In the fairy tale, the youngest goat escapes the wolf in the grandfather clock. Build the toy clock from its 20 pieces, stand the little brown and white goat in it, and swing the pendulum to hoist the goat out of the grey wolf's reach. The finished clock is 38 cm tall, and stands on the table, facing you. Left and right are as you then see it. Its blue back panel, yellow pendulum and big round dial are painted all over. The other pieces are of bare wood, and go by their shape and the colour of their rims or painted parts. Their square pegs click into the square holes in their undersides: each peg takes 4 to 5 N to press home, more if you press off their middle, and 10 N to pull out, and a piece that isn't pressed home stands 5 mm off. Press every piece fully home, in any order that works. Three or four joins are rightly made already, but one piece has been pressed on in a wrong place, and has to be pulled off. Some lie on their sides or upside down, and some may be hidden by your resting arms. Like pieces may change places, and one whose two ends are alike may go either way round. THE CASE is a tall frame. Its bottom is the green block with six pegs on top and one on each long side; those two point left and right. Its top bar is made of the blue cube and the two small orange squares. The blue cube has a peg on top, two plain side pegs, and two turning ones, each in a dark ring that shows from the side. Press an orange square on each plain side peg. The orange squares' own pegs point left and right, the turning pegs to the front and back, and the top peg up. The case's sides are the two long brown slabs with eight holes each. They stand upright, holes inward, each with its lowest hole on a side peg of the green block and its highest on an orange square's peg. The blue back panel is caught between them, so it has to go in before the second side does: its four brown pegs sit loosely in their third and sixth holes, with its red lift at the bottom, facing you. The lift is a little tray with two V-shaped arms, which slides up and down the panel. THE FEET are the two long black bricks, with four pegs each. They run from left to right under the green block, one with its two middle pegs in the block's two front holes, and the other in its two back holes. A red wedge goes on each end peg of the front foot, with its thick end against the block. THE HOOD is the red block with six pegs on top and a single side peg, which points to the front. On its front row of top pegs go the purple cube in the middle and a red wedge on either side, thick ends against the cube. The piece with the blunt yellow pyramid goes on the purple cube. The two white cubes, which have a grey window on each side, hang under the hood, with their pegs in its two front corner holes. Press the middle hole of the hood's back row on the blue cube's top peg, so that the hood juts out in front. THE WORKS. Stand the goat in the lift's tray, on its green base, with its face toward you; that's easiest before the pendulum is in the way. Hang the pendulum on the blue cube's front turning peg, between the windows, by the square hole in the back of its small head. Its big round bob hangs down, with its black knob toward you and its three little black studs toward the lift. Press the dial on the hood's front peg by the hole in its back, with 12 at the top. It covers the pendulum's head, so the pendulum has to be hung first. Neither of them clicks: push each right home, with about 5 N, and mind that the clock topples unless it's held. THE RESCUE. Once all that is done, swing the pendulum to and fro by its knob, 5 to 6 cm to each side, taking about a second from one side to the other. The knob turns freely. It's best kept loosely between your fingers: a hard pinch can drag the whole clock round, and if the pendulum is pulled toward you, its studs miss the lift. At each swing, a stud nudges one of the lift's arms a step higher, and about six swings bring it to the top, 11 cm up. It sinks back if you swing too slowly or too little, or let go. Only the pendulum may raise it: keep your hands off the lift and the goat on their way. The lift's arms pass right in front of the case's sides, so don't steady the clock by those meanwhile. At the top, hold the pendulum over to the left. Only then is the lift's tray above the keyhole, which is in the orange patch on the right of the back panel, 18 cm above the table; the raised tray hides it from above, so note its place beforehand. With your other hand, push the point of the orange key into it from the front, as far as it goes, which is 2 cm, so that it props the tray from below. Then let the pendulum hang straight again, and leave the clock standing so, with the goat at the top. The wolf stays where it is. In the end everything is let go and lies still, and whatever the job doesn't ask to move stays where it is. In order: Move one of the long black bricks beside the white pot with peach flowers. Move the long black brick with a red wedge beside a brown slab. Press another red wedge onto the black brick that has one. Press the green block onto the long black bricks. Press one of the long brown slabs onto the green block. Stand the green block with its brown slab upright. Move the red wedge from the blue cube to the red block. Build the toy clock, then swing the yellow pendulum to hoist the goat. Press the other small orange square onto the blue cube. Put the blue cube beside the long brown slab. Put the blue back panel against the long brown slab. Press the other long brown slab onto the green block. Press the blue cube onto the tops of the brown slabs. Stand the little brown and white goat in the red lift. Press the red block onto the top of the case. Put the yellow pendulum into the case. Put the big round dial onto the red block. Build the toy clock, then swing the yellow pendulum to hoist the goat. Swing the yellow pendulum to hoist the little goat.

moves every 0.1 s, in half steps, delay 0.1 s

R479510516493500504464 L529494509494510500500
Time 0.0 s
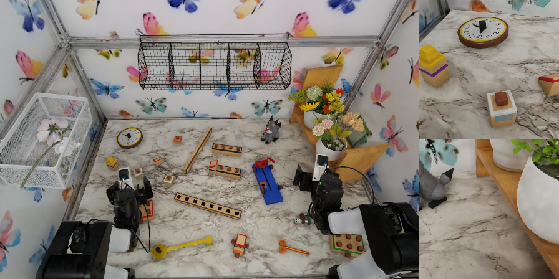C550 R595692380517526595598496483095 L428695367476528593597501524095

R460520530485498508464 L559486515489520499500
R426520552478498514481 L592468522486534499500
R407520564472500520500 L613452525483542499500
R398520556466504519500 L620454508479546500500
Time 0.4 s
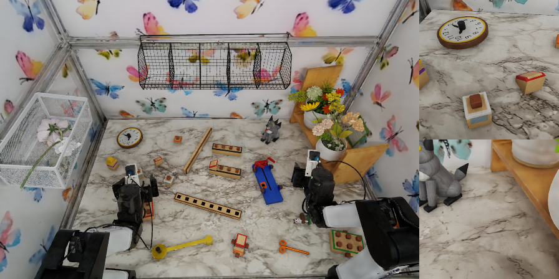C550 R587693385512532594599498487060 L437691369486531594599501514095

R398530542462508518500 L621464489472548501500
R401534527460512512500 L614460468473548503500
R400532520461514508500 L610450458477548504500
R400526511463516501500 L602436446483546505500
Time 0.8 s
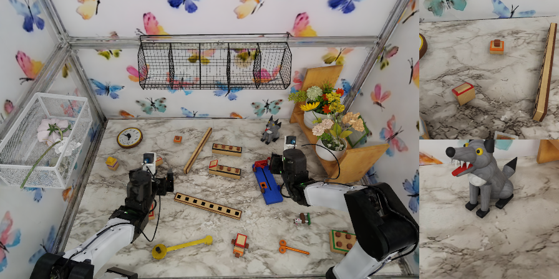C550 R566692395506545589599506490060 L456681370509537592599500490095

R401522506465518494500 L597428438487546503500
R403524496465522485500 L586414429494542502500
R404526489466524477500 L578400425501540499500
R386522489476520479500 L564402430507534499500
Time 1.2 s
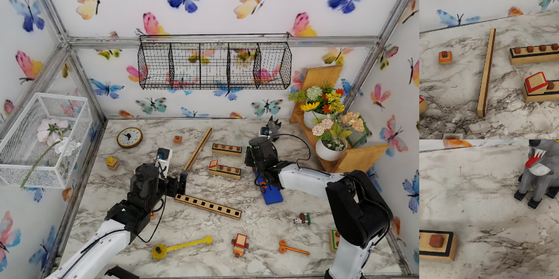C550 R545692399508556582599504487060 L471667362531538587594499467095

R370516492484516485500 L550406439509530498500
R379516506495512494500 L534428454509522498500
R393514518503510503500 L526440466509516498500
R460524527501512499500 L515462478506510500500
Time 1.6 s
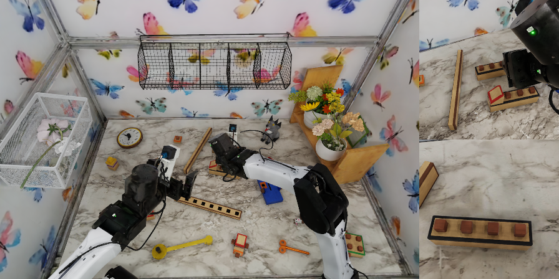C550 R519692400510561579599501486060 L479653353544533584589499454095

R509530535499514496500 L511472488506506500500
R531524526498512491500 L505476493504504499500
R529514520499510493500 L504476496504504499500
R516504512500508494500 L501482501504504499500
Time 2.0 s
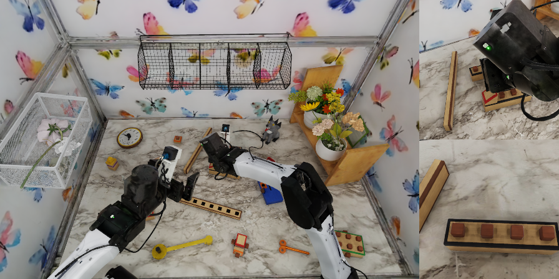C550 R516696404512561578599502483060 L480652352545533583588499452095

R509502508502506496500 L498488507507504499500
R503500503502506496500 L500488506507504499500
R501500499500506494500 L500486506507502499500
R501500499500506494500 L501488504
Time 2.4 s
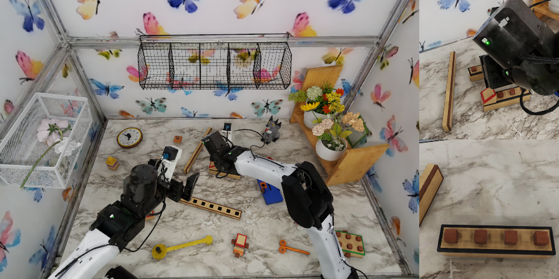C550 R517695405513561578598502482060 L480652352547533582587499451095

R500502500500504494500 L501490504
R501506499500504494500 L501490504
R501506499500504494500 L500488503
R501506499500504494500 L500490503
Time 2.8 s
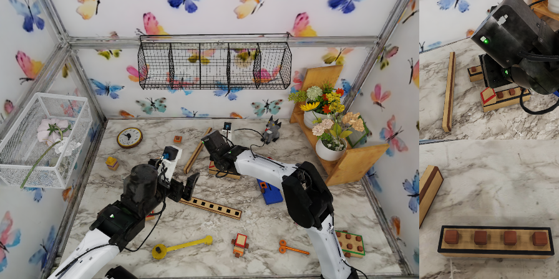C550 R517695405514561578598501482060 L480652352547533582587499451095

R501506499502504496500 L500490503
R500506500502504496500 L500490503
R500506500502504496500 L500490503
R500506500502504496500 L500490503
R500506500502504496500 L500490503
R500506500502504496500 L500494503
R500506500 L500496500
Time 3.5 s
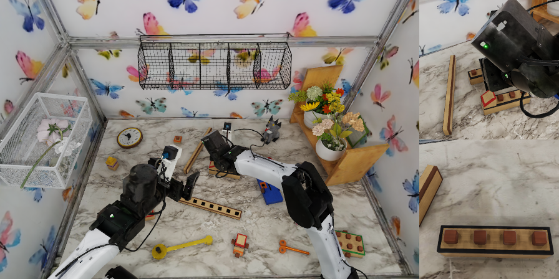C550 R517695404514561578598501481060 L480651352547531582587500450095

R501504501
hold
R501496501
hold
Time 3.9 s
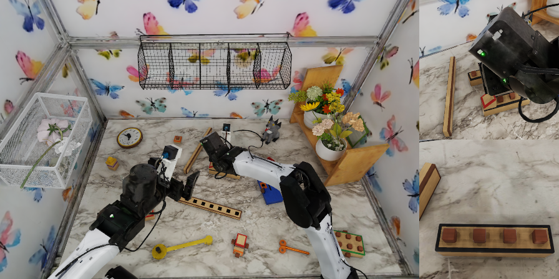C550 R517696404515561578598500481060 L480650352547531582587500450095

hold
hold
hold
hold
hold
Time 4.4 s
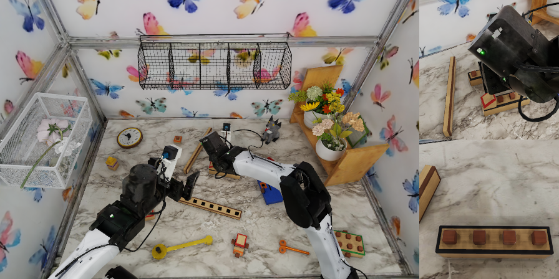C550 R517695405516560578598500480060 L480650352548531582587500450095

hold
hold
hold
hold
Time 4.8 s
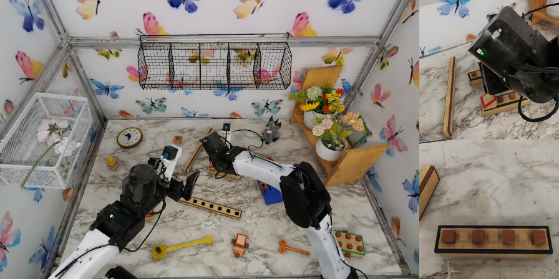C550 R517696404516561578598500480060 L480650352548531582587500450095

hold
R501504510
R504508520
R504520529
R506530534499500499500
R506534540
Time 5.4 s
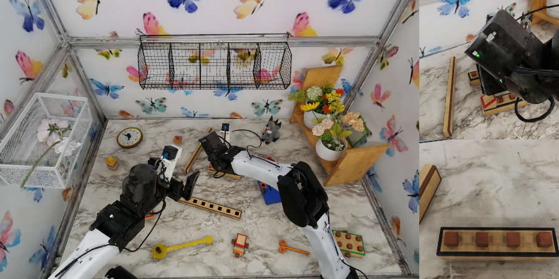C550 R516697406516561578598499480060 L480650352548531582587500450095

R509534543
R507530544
R506524546
R500518543503496503500
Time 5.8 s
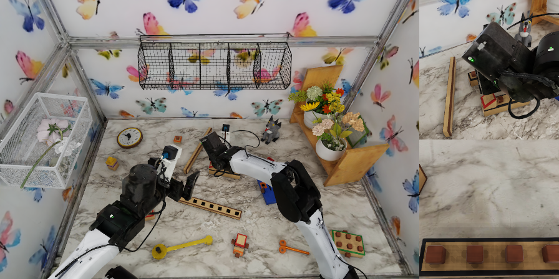C550 R518704411519561577597497478060 L480650352548531582587500450095

R499516538503494503500
R498512531503494503500
R497508524501494504500
R496502520501494504500
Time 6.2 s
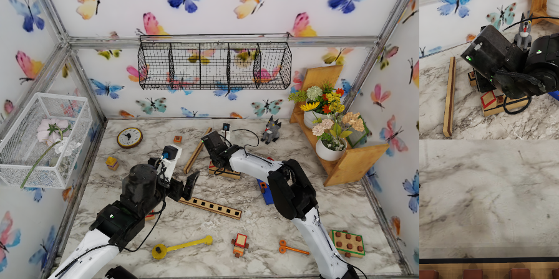C550 R519707415520560577597497477060 L480650352548531582587500450095

R496498517501494504500
R502500511501494504500
R509502508500494503500
R511504506
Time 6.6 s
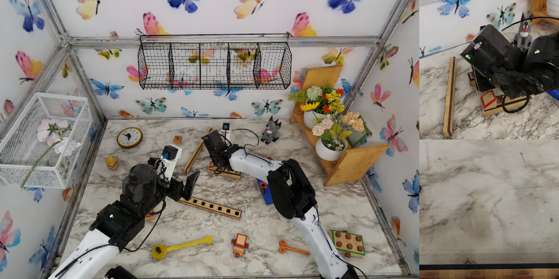C550 R518707417519560578597498478060 L480650352548531582587500450095

R510504502
R507500502
R506500500
R506500500
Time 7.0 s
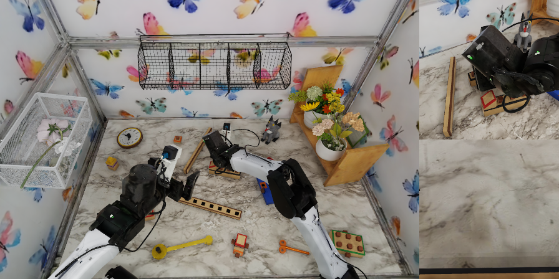C550 R519708417519560578597499478060 L480650352548531582587500450095

R506500500
R506500500
R507500499
R506500500
R506498500
R506498500
R507498499
R507498499
R507500499
R507500499497494503500
R507500499497494503500
R507498499496494501500
R507498499496494501500
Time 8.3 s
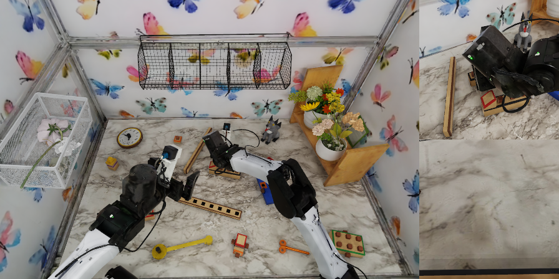C550 R519708417518559579597499478060 L480650352548531582587500450095

R509498498496494501500
R509498498496494501500
R509498498496494501500
R509498498496494501500
R509498498494494500500
R507498496496496498500
R507498496
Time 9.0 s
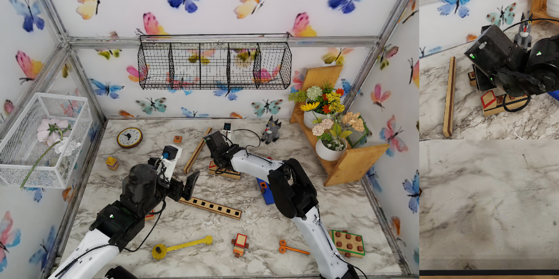C550 R519708417517559579598500479060 L480650352548531582587500450095

R507498496
R507498496
R507498496
R507498496
R507498496
R506498498496498498470
R504498496496498498470
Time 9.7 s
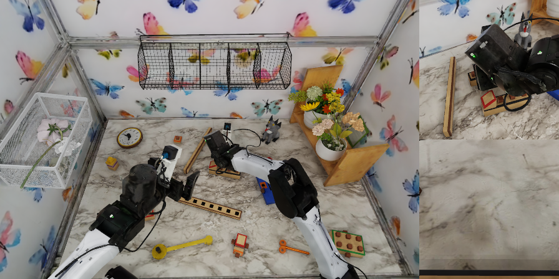C550 R519708417516560579598500480053 L480650352548531582587500450095

R503500497499500499483
R503500497499500499485
R503500497499500499485
R503500497499500499485
R503500497
R503500497
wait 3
R505484493
R509468489495500497490
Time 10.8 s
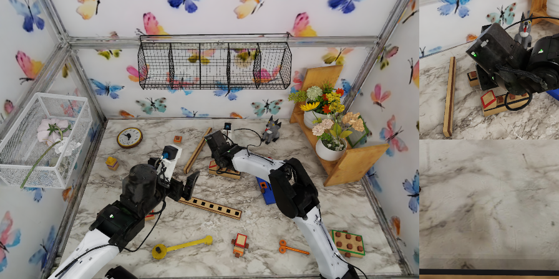C550 R519708417516560578598499480045 L480650352548531582587500450095

R516444485495502494490
R519422488496504496490
R542406487500510497490
R563392487506518500490
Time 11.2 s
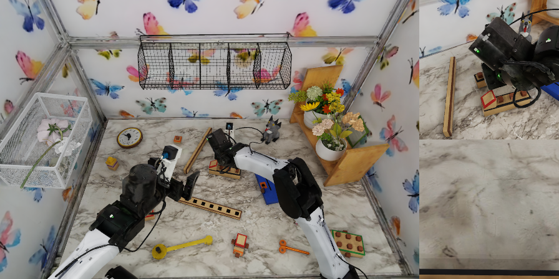C550 R524706413520566573598491481045 L480650352548531582587500450095

R596384484511530503490
R622390477512538505490
R633406472514546506490
R635418471517550507490
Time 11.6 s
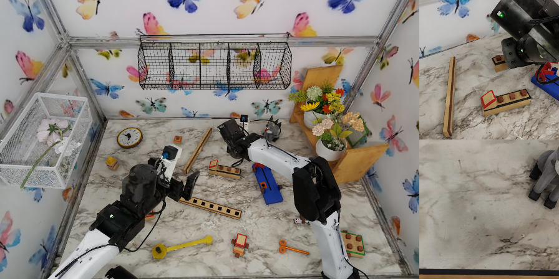C550 R539692408529567569595489470045 L480650352548531582587500450095

R630430465518550508490
R627438462519550507490
R623448460524550508490
R620452466528552507490
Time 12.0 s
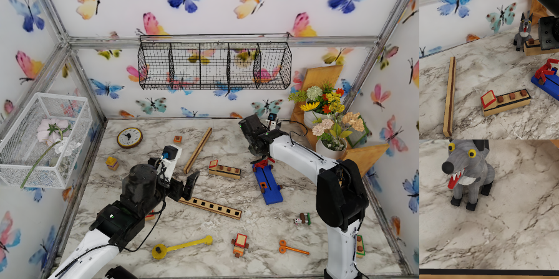C550 R561685401543567561586490450045 L480650352548531582587500450095

R616474459529552506490
R612492454528550504490
R607512442527548503490
R601520442528546502490
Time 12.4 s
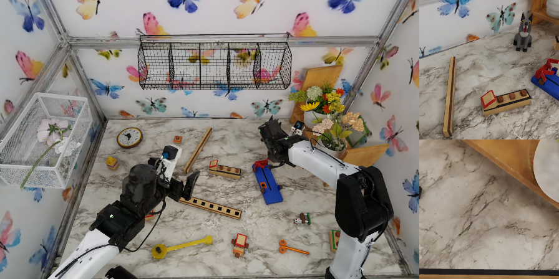C550 R581686389556565551572492432045 L480650352548531582587500450095

R593524439531544502490
R589526437533542500490
R571526450533536500490
R556526466531530502490
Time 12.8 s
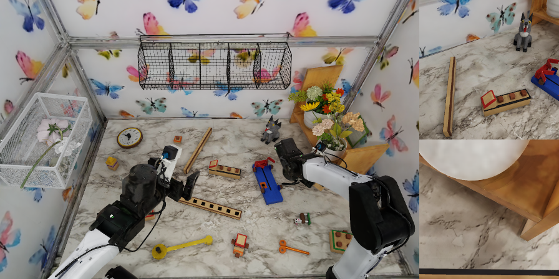C550 R597696373565565539558491419045 L480650352548531582587500450095

R532528488526522499490
R517534501519514497490
R505522514519510497490
R503518521517508495490
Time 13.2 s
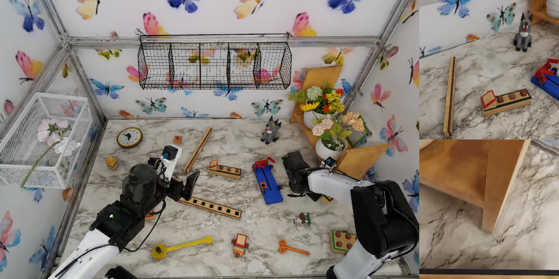C550 R603704366568565535551493414045 L480650352548531582587500450095

R502512523517508495490
R503510521516506494490
R503508521516506494490
R502508520514506495490
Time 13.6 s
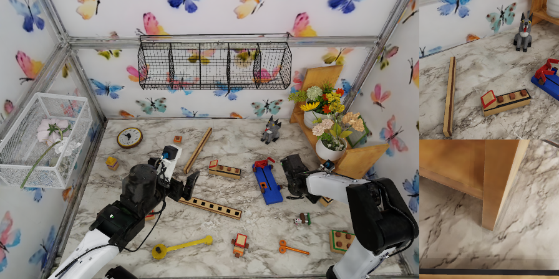C550 R603707366568564536551494414045 L480650352548531582587500450095

R502510520513506494490
R502514517512506495490
R502512514509506495490
R502512511507504496490
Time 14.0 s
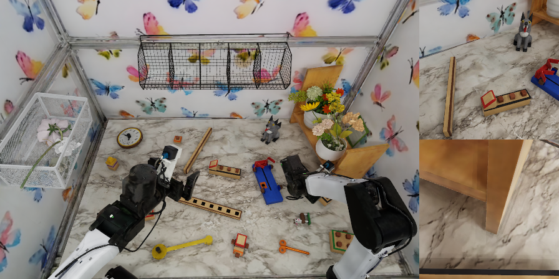C550 R603708367568563537550497413045 L480650352548531582587500450095

R493508517504504496490
R483506523504504496490
R483504523504504496490
R488506519504504496490
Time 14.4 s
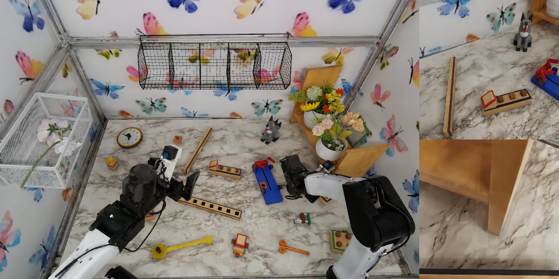C550 R603708368569562537549497413045 L480650352548531582587500450095

R491506514
R491506514
R491506514
R492506515
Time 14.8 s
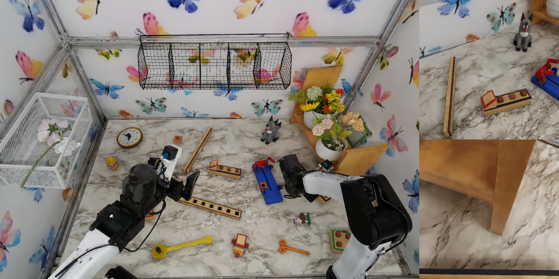C550 R602708368570561537548497412045 L480650352548531582587500450095

R492504515
R492504515
R492504515
R492504515
R492504515
R494506511
R495504507
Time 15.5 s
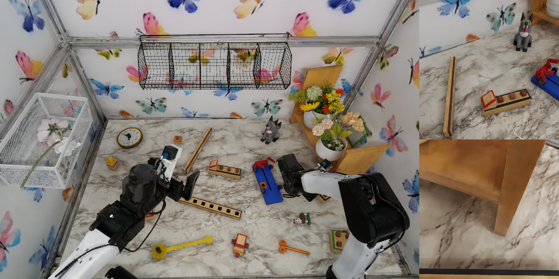C550 R602708369571560537548497412045 L480650352548531582587500450095

R497504505
R497504505
R497504505
R497504503
R497504503
R497504503
R497504503
R497504503
R497504503
R497504503
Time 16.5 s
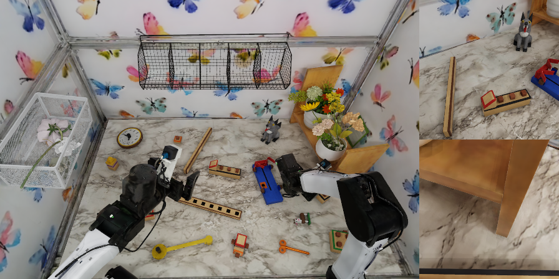C550 R602708370571559537547498412045 L480650352548531582587500450095

R497504503
R499504501
hold
hold
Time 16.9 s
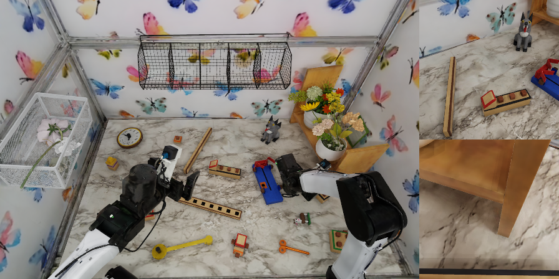C550 R602708370572559537547499412045 L480650352548531582587500450095

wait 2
R499502501499498501515
R500502500499498501515
R500502500499498501512
hold
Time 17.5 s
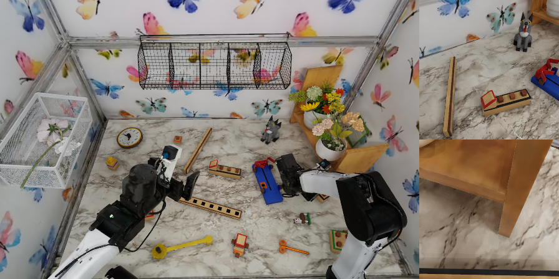C550 R602708370571559537547499412058 L480650352548531582587500450095

hold
hold
hold
hold
R488488489496500501500
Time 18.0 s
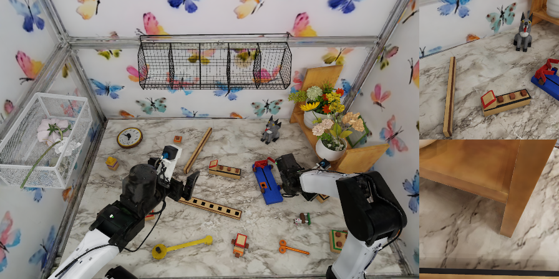C550 R601708370571559538548499412058 L480650352548531582587500450095

R477474480492500500500
R458466471489498502500
R441458464488498505500
R432456472480490510500
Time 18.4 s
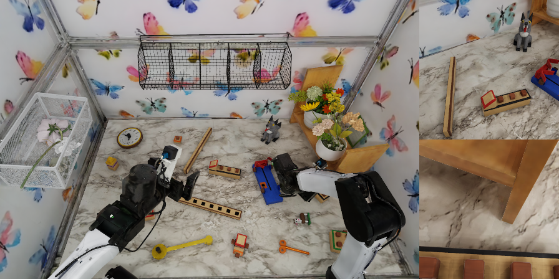C550 R597708369569563536551494414058 L480650352548531582587500450095

R432454483472482517500
R439460498462470518500
R446468505455458516500
R446468511453446513500
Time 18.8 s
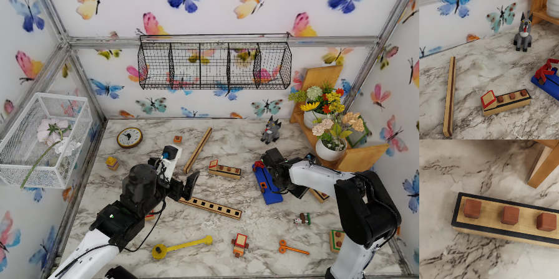C550 R585704369558574534561488422058 L480650352548531582587500450095

R443468514453438513500
R441468515454434511500
R438468515457430512500
R437468513462426512496
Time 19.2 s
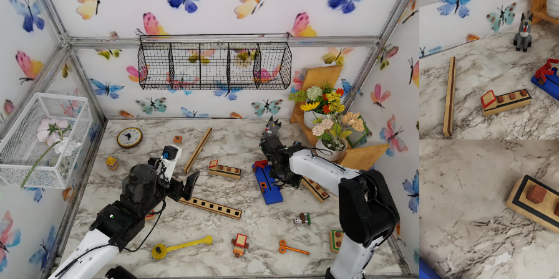C550 R574700374540586533583482447058 L480650352548531582587500450095

R437466513467424514500
R437468510472422514500
R437470513476420516500
R437474513482420516500
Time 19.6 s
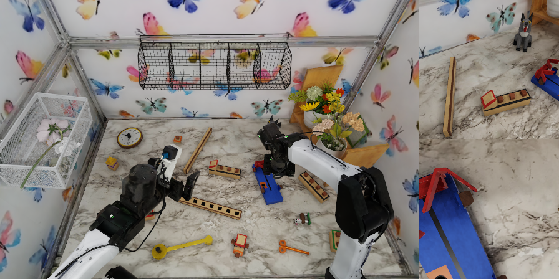C550 R563696377520593530597484484055 L480650352548531582587500450095

R435474515486420515500
R432476517491418516500
R431478519495418518500
R429480523502418520500
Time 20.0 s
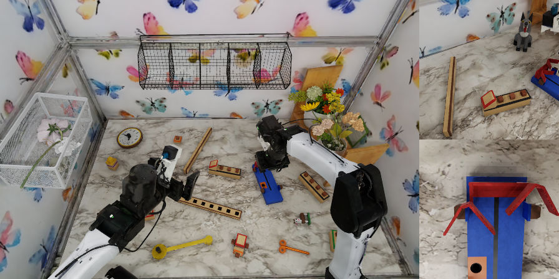C550 R552694381500596527597494524055 L480650352548531582587500450095

R431482524504418520500
R431484524509418522500
R429484523513418523500
R431486519517418525500
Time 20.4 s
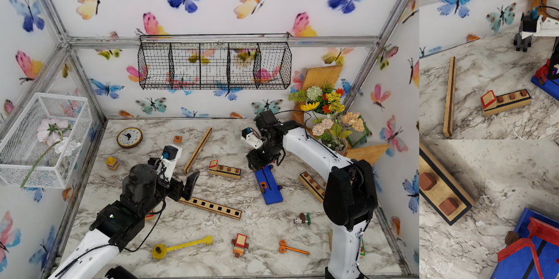C550 R542694384480595522580503560055 L480650352548531582587500450095

R430484517520420528500
R436482525527422527500
R443482529533424525500
R449492530533436516500
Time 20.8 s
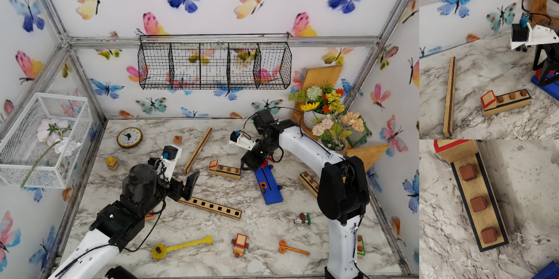C550 R532695385461591516551507586055 L480650352548531582587500450095

R450502528532446512500
R458518513519464507500
R466528498510478505500
R474518491504488504500
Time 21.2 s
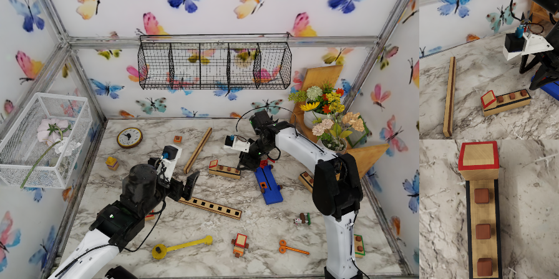C550 R527699388453587515528499596055 L480650352548531582587500450095

R482510489501494504500
R499500493
R512494492
R512490492
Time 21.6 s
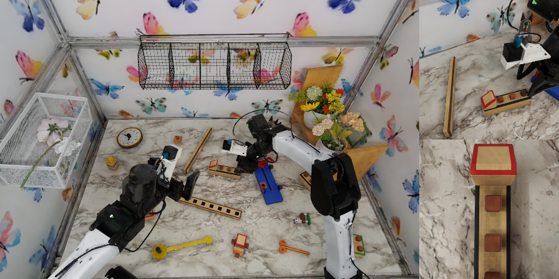C550 R526702386453587513524499597055 L480650352548531582587500450095

R506482498
R501472504505502503500
R500470503505502503500
R500470503505502503500
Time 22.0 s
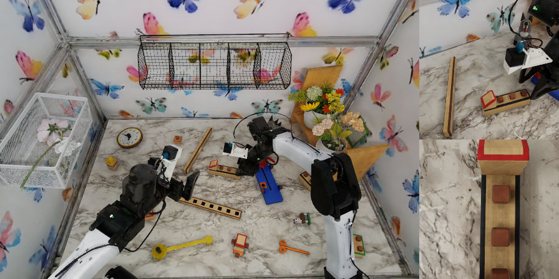C550 R527704385453588511524500597055 L480650352548531582587500450095

R500472503505502503500
R500472503505502503500
R500472503505502503500
R500472503505502503500
R500472503505502503500
R499472501505502503500
R499474501
R499480501
R500490500
R500496500
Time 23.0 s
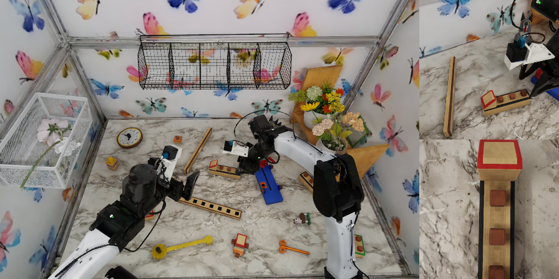C550 R526701386452587514524498597055 L480650352548531582587500450095

R500496500
R500496500
R500496500
R500496500
R500496500
R500496500
R500496500
R500496500
R500496500
R496504501
R490512504
R485524508
R484536512
R481552512
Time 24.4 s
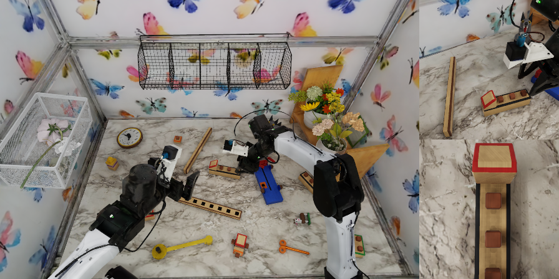C550 R526701387451586515525497597055 L480650352548531582587500450095

R477566510
R474580507495500497500
R476584506493500498500
R478576506495500497500
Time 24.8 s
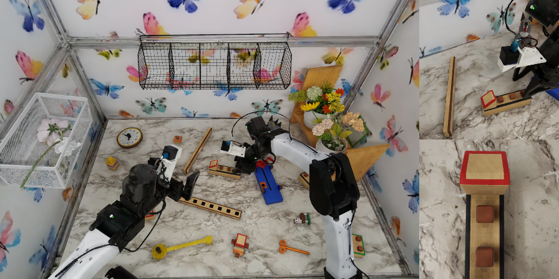C550 R523705389450585517525496597055 L480650352548531582587500450095

R481568506
R484558503
R486552502495500497500
R490546501495500497500
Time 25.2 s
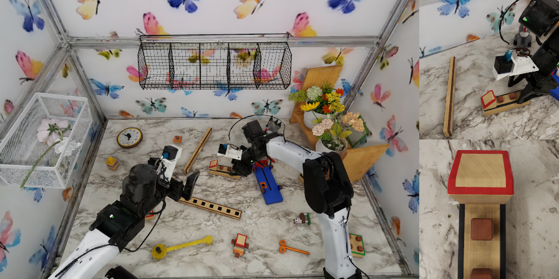C550 R521710390450585516525496597055 L480650352548531582587500450095

R493542498495500497500
R489536497495500497500
R485534495495500497500
R485534492493500495500
